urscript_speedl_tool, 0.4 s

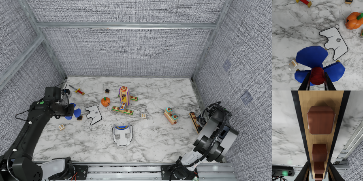R 418 815 294, 3 98 -20, 99 -1 14, 31. L -383 692 416, 0 89 47, 100 0 0, 24. Camera 869, 0 77 64, 100 -1 0

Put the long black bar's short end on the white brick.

speedl(in_tool([0.041, -0.065, -0.152, -0.15, 0.03, -0.70]), a=5) # right
rq_move(255) # right
speedl(in_tool([0.000, 0.000, 0.000, 0.00, 0.00, 0.00]), a=5) # left
rq_move(255) # left
